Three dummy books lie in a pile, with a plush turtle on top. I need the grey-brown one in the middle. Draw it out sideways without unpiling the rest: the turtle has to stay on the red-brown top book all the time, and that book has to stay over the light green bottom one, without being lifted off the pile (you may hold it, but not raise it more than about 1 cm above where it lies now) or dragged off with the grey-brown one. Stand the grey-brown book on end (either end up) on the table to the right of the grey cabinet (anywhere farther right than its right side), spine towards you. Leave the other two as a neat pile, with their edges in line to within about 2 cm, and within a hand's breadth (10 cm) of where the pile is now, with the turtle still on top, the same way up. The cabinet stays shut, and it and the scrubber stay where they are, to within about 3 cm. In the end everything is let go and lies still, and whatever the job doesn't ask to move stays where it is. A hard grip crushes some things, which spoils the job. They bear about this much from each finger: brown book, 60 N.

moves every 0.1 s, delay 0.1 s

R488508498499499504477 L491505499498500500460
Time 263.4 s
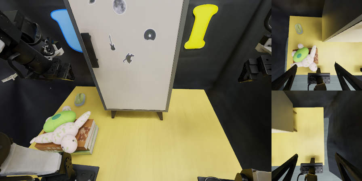C541 R599570333506589545599501485092 L421569354506588547600498491092

R476516497498498507477 L482510498497500499460
R465520495499497511488 L475516497495500498460
R461517496501497513500 L475519497494502497460
R459515495502498514500 L476519497494503497460
R469509497502499512500 L485513499497504497478
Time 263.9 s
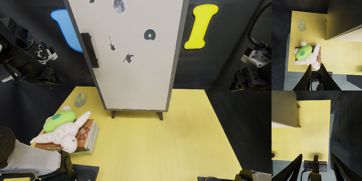C541 R588580331495592539599510490069 L410574352504591541600498496002

R468510497501500512500 L484513499497504497500
R465512498502499513500 L481514498497504496500
R459517495501498515500 L475518498495503496500
R469510496501500513500 L484515499496504496500
R468510496500500513500 L484514499497504496500
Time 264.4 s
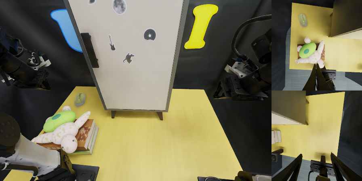C541 R575588329481591537597522493069 L400580351506594535600496496000

R465512497500499514500 L480514498497504496500
R459517494499498515500 L475517498496503496500
R469510495500499513500 L482514500497503497500
R468510495499500513500 L482512500498503497500
R465511496500499514500 L479512499498503497500
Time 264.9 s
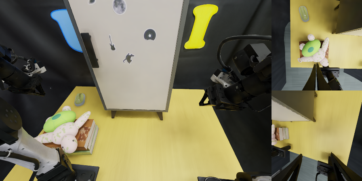C541 R564595329469589535594534496069 L391586350508595529600493496000

R459516494498498516500 L473516499497502496500
R469511494498499513500 L481511501498503497500
R468510494497499513500 L480508501499503498500
R465511496498499514500 L476506501500502499500
R459516495497498516500 L469509501499501498500
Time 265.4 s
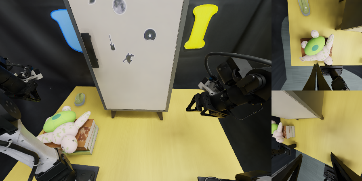C541 R551603328456584531589546500069 L382593348512597522599489496000

R470511494497499513500 L477507502
R469511494496499513500 L476508502499502499500
R466513496496498514500 L473507501499502500500
R460518495495497515500 L467511500498501500500
R470515494494499512500 L475509499
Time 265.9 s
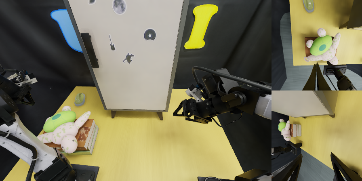C541 R538610328443577529581559503069 L371599348514597518599486497000

R470515493493499511500 L475509498497501500500
R467516496494498512500 L472509499497501500500
R461521496493497513500 L466514498496500500500
R472517494492498510500 L474512498
R472516493492498510500 L476513497497501500500
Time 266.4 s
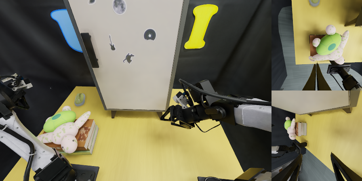C541 R525619327433570524573569503069 L361606347516598511599484499000

R468516497494498512500 L475514498497501500500
R463521496493497513500 L471520497496500500500
R474518493492498509500 L478517497496500499500
R473517493492498509500 L481518497497501499500
R468516498494497510500 L480520498498501498500
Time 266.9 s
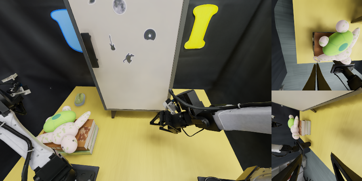C541 R514625329424561522563577505069 L354613346519598505598481500000

R464522497492496511500 L478526497498500497500
R475519494491497508500 L482522497
R475518494492497508500 L486523497500501497500
R469517498494497510500 L487525499501501496500
R464522498493496511500 L488532498501501494500
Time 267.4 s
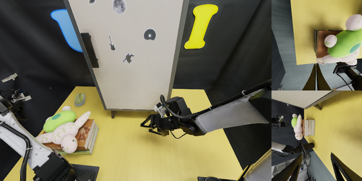C541 R501633330416551517553585506069 L350623344524597501597476501000

R473516497492496508500 L490526499501500495500
R471511501493496509500 L494525501502500495500
R463506507497496512500 L497527502503500494500
R457512507496495513500 L499535501503500492500
R469511502495496509500 L502530499502500492500
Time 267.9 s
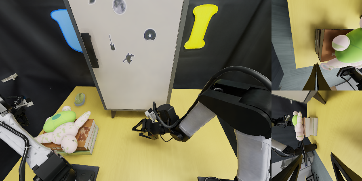C541 R489643331410542511542590503069 L347634343529596500596471501000

R470511502494496509500 L504531498502500492500
R465510505496496511500 L503532500502500492500
R459515506496495512500 L504538499502500490500
R470513501495496509500 L504531498502499491500
R471512502495496509500 L504530499502499492500
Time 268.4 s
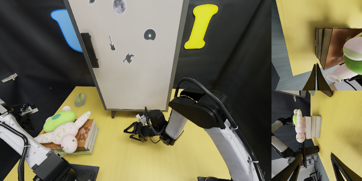C541 R477652332406532506532595501069 L348647342537593498593463501000

R469510504496496510500 L503528500503499493500
R467512504496496510500 L504530500503499493500
R472512500496496508500 L504528499502499493500
R479507500497496506500 L504520499502499494500
R482503501497497506500 L503517501503499494500
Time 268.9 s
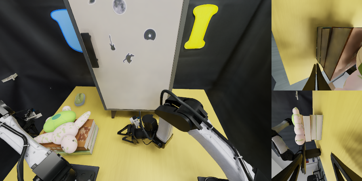C541 R468658334403523503523597498069 L349656341542591497591458501000

R484501502498497506500 L501515502503499495500
R484502500498497505500 L500514502503499496500
R486503499499497505500 L498512503504499497500
R487502499499497505500 L496509504504499498500
R488502499499497504500 L496509504504499498500
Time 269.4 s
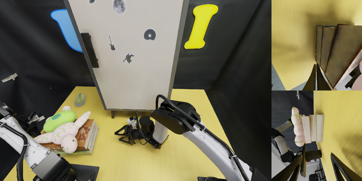C541 R463660335402518502518598497069 L350661340546589496589454501000

R488502499499497504500 L496510504504498498500
R488500499500497504500 L496509504504498498500
R491499499500497504500 L496507504504498499500
R493498498500497503500 L496504505504499499500
R494497498500498503500 L496503505504499499500
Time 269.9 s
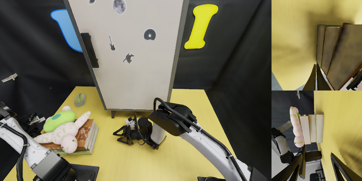C541 R461661335401516501516599497069 L350663340547588496588453501000

R495497498500498502500 L496503505504499499500
R495497498500498502500 L497503505504499499500
R495498499500498502500 L498502503503499499500
R496498499 L498501502
R498499498 L498500502
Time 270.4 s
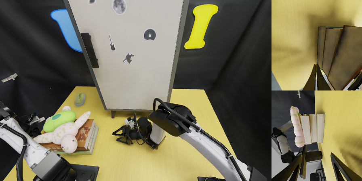C541 R460661335401515500515599497069 L350663341548588499588452500000

hold
hold
hold
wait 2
L510501502
L520501505500502500500
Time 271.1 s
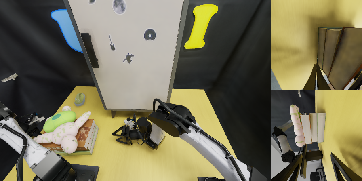C541 R460660335401514499514599497069 L349664341547588500588453500000

L533499503
L535491505
L533483508
L530480507501499503500
L534482504
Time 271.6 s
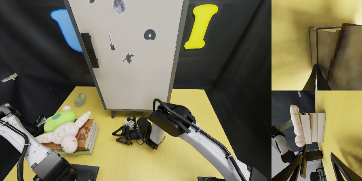C541 R460660335401514499514599497069 L360667341547588499588453497000

L540485503
L542487503
L542488503499498497500
L532488503499498497500
L522488503500498497500
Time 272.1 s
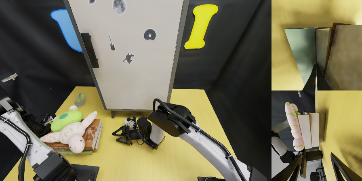C541 R460660335401514499514599497069 L371666341546589498589454497000

L507475503500498501500
L497462503500498504500
L489446503501498508500
L480437504502499511500
L481428504502499516500
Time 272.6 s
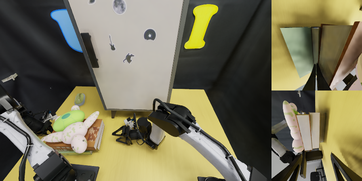C541 R460660335401514499514599497069 L371655341545589498589455498000

L482423501501499519500
L491421497499499521500
L496423497499499522500
L508439496499505519500
L516455496499510516500
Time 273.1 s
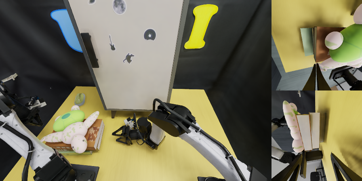C541 R460660335401514499514599497069 L368627342525597500597475495000

L525472493498516512500
L533483489497521509500
L540491487497525508500
L543494488498526508500
L529495489498519507500
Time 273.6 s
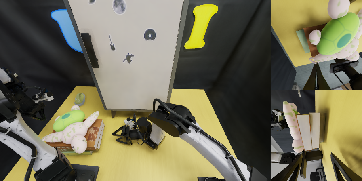C541 R460660335401514499514599497069 L381621341516599495594483470000

L528496490499519507500
L532499489499520508500
L527498490499517507500
L528497491500518507500
L531499490499520507500
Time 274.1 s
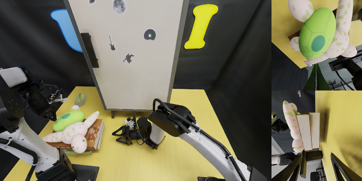C541 R460660335401514499514599497069 L393621340509599493585488449000

L526499490499516506500
L527499491500517507500
L531500490500519508500
L526499490499516506500
L525499490500516507500
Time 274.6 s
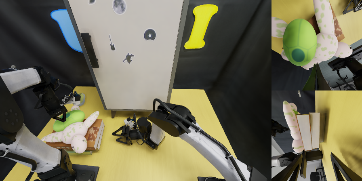C541 R460660335401514499514599497069 L408621339503600491569491428000

L529501489500518507500
L524500490500515506500
L524500491501516507500
L528501491501518508500
L523501491501514506500
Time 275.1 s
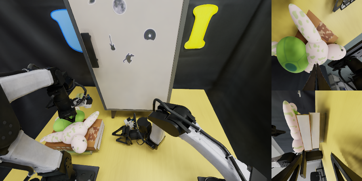C541 R460660335401514499514599497069 L420622338496599490549493413000

L523500491502514507500
L527501491502516507500
L522501492502513506500
L522501493502513506500
L526502492502515507500
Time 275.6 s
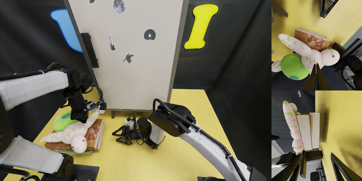C541 R460660335401514499514599497069 L432622336490599492527495404000

L531506492502520508500
L528510494502521508500
L522520497501516508500
L518528497501513508500
L507537498500507507500
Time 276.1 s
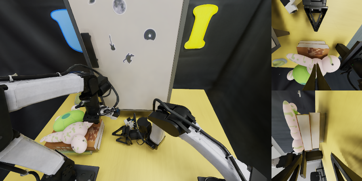C541 R460660335401514499514599497069 L448627336486599499499498400000

L499539498500503506500
L493536498499500506500
L492530497499500505500
L492519496500500505500
L492515496500500504500
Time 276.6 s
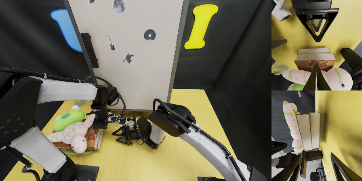C541 R460660335401514499514599497069 L450641338484599498496498400000

L492514497501500504500
L492516496500500504500
L490514495500500505500
L490512495500500504500
L490510496500500504500
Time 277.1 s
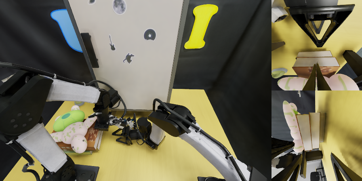C541 R460660335401514499514599497069 L451646339484599499496498400000

L490510496500500504500
L490511496500500504500
L490509495500500504500
L490506495500500504500
L490503495500500504500
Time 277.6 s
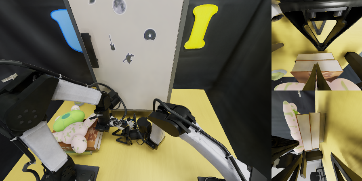C541 R460660335401514499514599497069 L450649339484599499496498400000

L490502495500500504500
L491502495500500504500
L491502495500500504500
L492501496500500504500
L495500498
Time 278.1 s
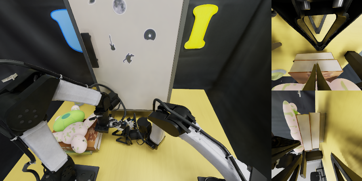C541 R460660335401514499514599497069 L449650338482598499496498400000

L497499499
hold
hold
hold
hold
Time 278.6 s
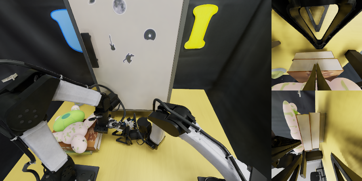C541 R460660335401514499514599497069 L448650338480598499496498400000

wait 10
R489503502 L494503502501499499540
R479505503 L487507503500499499540
R471508502 L479507503500500500540
R468510501 L476505503499501500536
R468509502 L475502502499503500526
R469506504 L474501502500503500508
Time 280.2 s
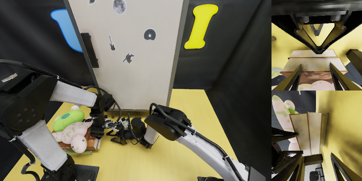C541 R449663336401514497514599499069 L441652339482598499499498400074

R470503505 L471501501500503501500
R471502505 L470502499499503502500
R481502504 L477502498498502503500
R484503503 L479502498498503503500
R485504503498501498500 L480501499499503503500
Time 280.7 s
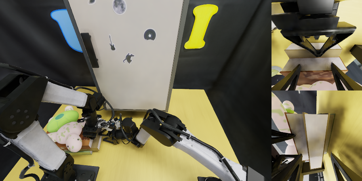C541 R439663337401513498513599499069 L434652339483599499498499400074

R484504502498501498500 L478501499499502503500
R486502500 L481501499499502503500
R488501500 L486502500499502503500
R490502500498501500500 L490502500499502503500
R491502500 L492502500499502503500
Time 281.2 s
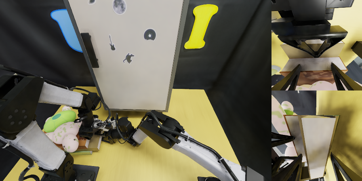C541 R433662338401514497514599500069 L430652339484599499497499400074

R491502500497501501500 L492502500499501503500
R490501499 L492502500499501503500
R493502499497501500500 L492502500499501503500
R495503499 L493501500499501503500
R497503500 L495502499
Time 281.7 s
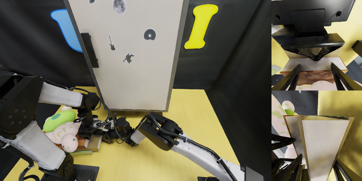C541 R431662338401511498511599500069 L429652339483599499497499400074

R498504500498501499500 L496502499
R499504500 L497502499
R499504500498501499500 L499501499
R499503499 L500501499
R499502499
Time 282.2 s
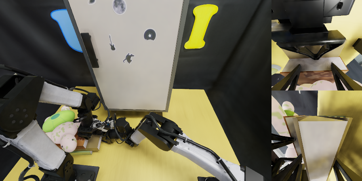C541 R430663338401512498512599498069 L427652339481598499496498400074

hold
hold
hold
hold
R500500500500500501463
R500499501500500503463
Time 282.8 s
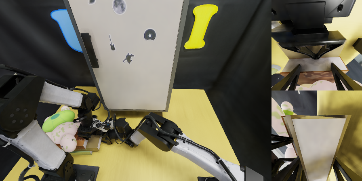C541 R430663338401512498512599498050 L427652339481598499496498400074

R500499500500500504483
R501500500499500504492
R501500500499500504493
R500499500499500503493
R509497500
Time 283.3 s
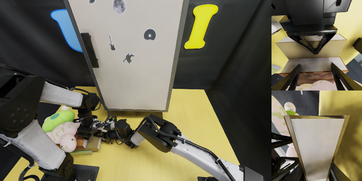C541 R430663338400507499507600498039 L427652339480598498496498400074

R518494500499499499504
R530493499499499496500
R537490499499499494500
R544490502499499494500
R549492504499498494500
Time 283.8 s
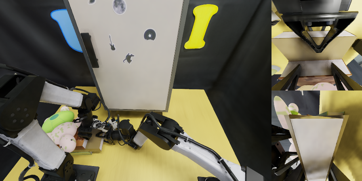C541 R437660336400509500509600498038 L428652339482598498496497400074

R551492504499499494500 L498499501
R551493503499500495500 L498499501
R551494501499501496500 L498499501
R551495500499501496500
R551496499499502497500
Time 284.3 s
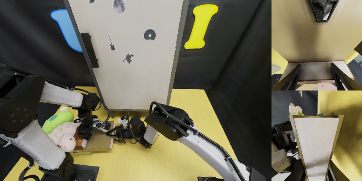C541 R454657335401513500513599498038 L428652339481598498497498400074

R551497498499502497500
R551497497499503497500
R549496497499503498500
R548492496498503495500
R546486496498503493500
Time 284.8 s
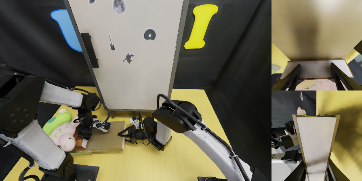C541 R471656333401515504515599497038 L427652339480598498497498400074

R541476497498503489500
R537471497498502486500
R532465498499502484500
R529464498499503483500
R525462499499503481500
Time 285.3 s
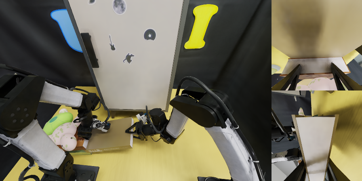C541 R481644332406535503535594495038 L427652339481598498497498400074

R523461500500503479500
R513448505506500482500
R507446509508500482500
R501450510509500483500
R498451509509500483500
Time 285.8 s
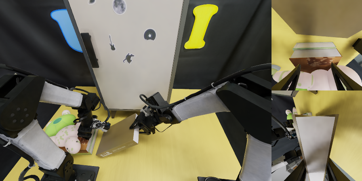C541 R488632330426567498566573484038 L427652339481598498497498400074

R498463509510500490500
R499473510510500497500
R500480509508500501500
R500480507507500503500
R499480506506500503500
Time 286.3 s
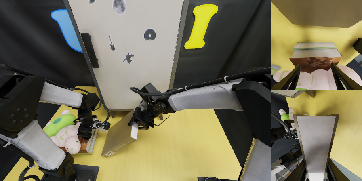C541 R488628331434575499575565487037 L427652339481598499497498400074

R499480506506500503500
R498481504505500504500
R497483502504499504500
R497487500502499504500
R497493499500499503500
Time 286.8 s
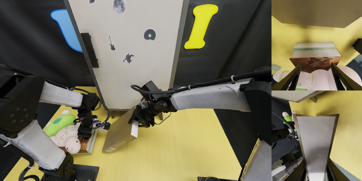C541 R488624332434575505574566490037 L427652339481598499497498400074

R497497499
R497498499
R497498498
R498498499
R498499499
